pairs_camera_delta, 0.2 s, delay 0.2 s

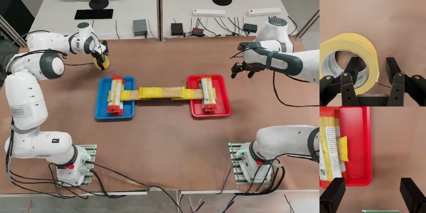R 475 -173 997, 2 44 90, 100 -3 -1, 82. L -446 -320 1326, 2 44 90, 26 86 -43, 50. Camera 1073, -2 -44 -90

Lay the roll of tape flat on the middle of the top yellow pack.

R: position x=+0 y=+0 z=+0 rotation rx=+0.0 ry=+0.0 rz=-0.1 grip=+1 | L: position x=-1 y=+2 z=-2 rotation rx=-0.4 ry=-0.2 rz=-0.1 grip=-1
